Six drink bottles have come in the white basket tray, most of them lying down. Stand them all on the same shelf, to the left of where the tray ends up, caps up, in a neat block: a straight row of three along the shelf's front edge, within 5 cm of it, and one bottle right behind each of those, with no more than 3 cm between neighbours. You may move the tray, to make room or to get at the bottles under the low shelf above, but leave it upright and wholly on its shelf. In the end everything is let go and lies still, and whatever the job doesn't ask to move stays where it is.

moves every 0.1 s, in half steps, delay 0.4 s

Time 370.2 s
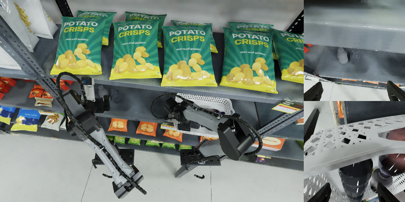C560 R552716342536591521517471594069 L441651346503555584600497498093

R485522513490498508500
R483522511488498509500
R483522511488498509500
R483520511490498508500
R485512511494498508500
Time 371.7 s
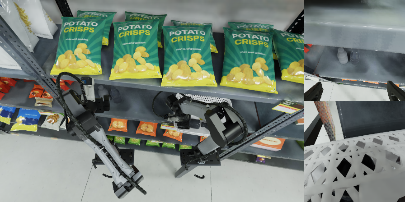C560 R553725345535593509519483597069 L441651346503555584600497498093

R500500500500500500469
R500500500500500500469
R502500502502500500483
R502500502502500500483
R502500502502500500483
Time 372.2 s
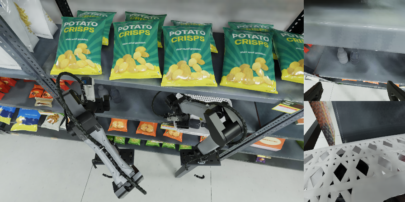C560 R552725345533594509519484597063 L441651346503555584600497498093

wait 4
R500482498508500498490
R498464496516500497490
R498434494528498499490
R501412490536498498490
R501396484542498504490
R505388482544500506490
R505390482544500508490
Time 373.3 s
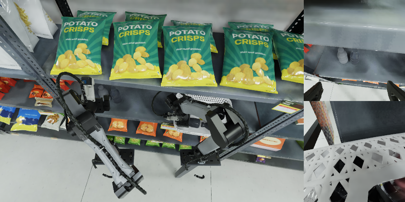C560 R551722346532594513518480596056 L441651346503555584600497498093

R503392486543502510490
R476404497543502516490
R450410507545502522490
R429436514539504522490
R421454518533506524490
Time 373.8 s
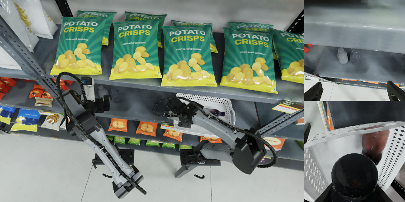C560 R549703343522589540516456588056 L441651346503555584600497498093

R415462524529510527490
R433466525527510523490
R425466526525510527490
R415468524525510529490
R399470525526508531490
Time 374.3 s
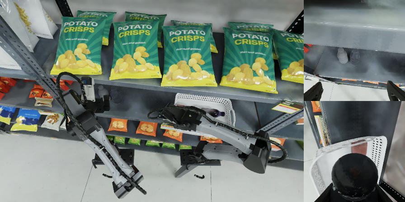C560 R538694341511582556516443580056 L441651346503555584600497498093

R417470524523508527490
R417468524523510529490
R413466522524510531490
R395468521524508533490
R415468520522508531490
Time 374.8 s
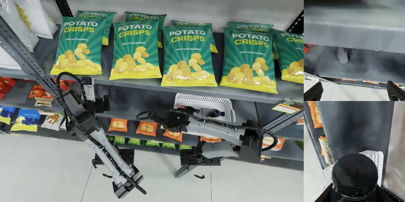C560 R524695342504579561520439577056 L441651346503555584600497498093

R413468522522510533490
R409468523522510535490
R393470523522510537490
R411470521520508533490
R409468523520508535490
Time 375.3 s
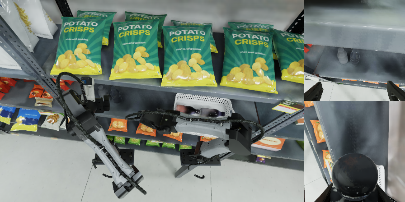C560 R510696343497576565526438574056 L441651346503555584600497498093

R405466523520510537490
R389470524522510541490
R407468519520508537490
R407468519518508539490
R403466521518508541490
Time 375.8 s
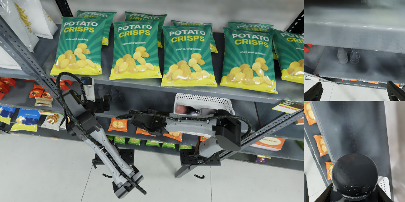C560 R497697345490572569534438571056 L441651346503555584600497498093

R385470524518510547490
R405470519518508541490
R405468519516508545490
R401464521516508549490
R383464524517508553490
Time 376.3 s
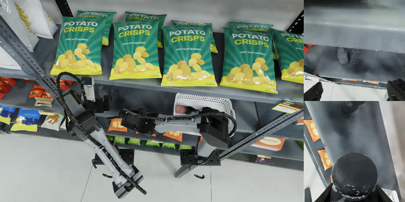C560 R482700347482568571541439568056 L441651346503555584600497498093

R403462519514508547490
R401458521513508551490
R397454525511508556490
R387456528511508560490
R384458534507508562490
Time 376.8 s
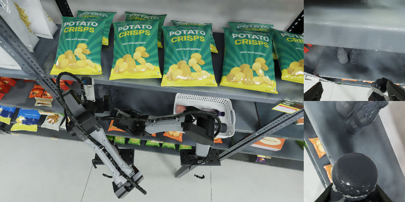C560 R468704349473562574550444566056 L441651346503555584600497498093

R384456538505508564490
R390450538503506564490
R392448545501506568490
R392448549499504568490
R400448547499504564490
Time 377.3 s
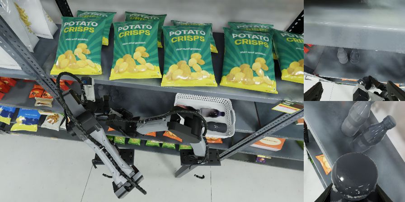C560 R453707353464555575560452564056 L441651346503555584600497498093

R400452547497502566490
R404452545497500564490
R408452545497500564490
R426448534501500556490
R439452527503500550490
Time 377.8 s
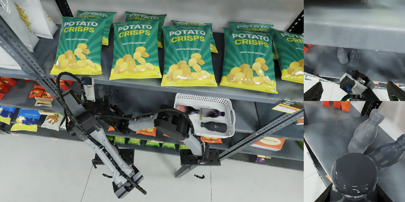C560 R439709361455548575571468563056 L441651346503555584600497498093

R447460521502498544490
R449466519502498540490
R455470518502498536490
R461474516502498532490
R465478514502498530490
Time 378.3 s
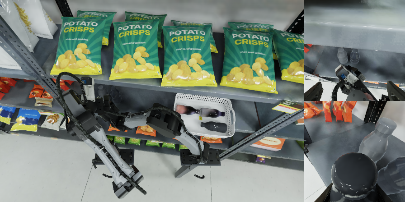C560 R429711367447541574576483563056 L441651346503555584600497498093

R467482512499498528490
R467486512499500526490
R468490510499498524490
R472490507499498520490
R478488503499498518490
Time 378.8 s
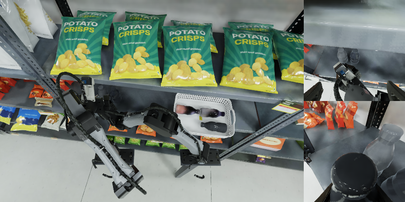C560 R425711370443536574577490564056 L441651346503555584600497498093

R480488501499498516490
R482490501499500516490
R482488501499500516490
R482488501501500516490
R484490501501498514490
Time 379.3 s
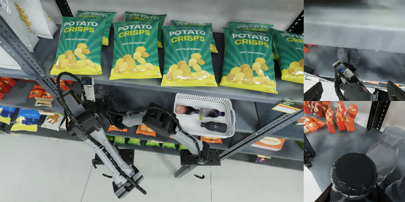C560 R423711372442533574577493564056 L441651346503555584600497498093

R488488499501498510490
R492488498500498506490
R494490498
R496490498
R498490500
R498490500
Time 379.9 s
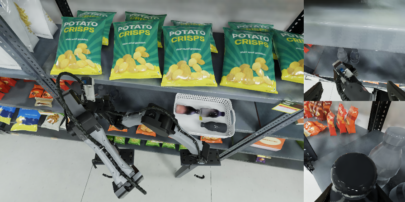C560 R421711372440531574577497564056 L441651346503555584600497498093

R498490500
R498490500
R500490502
R500490502
R500490502
R498490500
R498490502
R500492502
R500492502
R500494500
R500494500
R500494500
R500494500500502502515
R500494500500502502515
R500494502500502502512
R506510502
R512524497497502490500
